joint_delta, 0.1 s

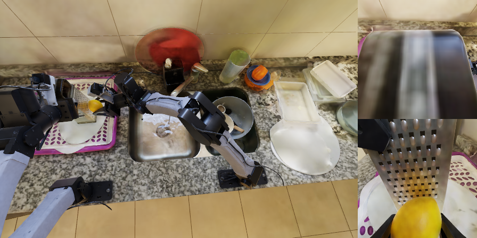R joints 52 144 105 15 -41 -10, 320 264 79, -7 95 -30, 99 4 -10, 55. L joints 3 55 45 -34 1 0, 294 330 171, 71 3 -70, 5 -100 1, 65. Camera 9 -3 707, 35 -9 -93, -9 -99 6

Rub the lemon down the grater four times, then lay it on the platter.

R508504496411530457493 L495506490456536493495
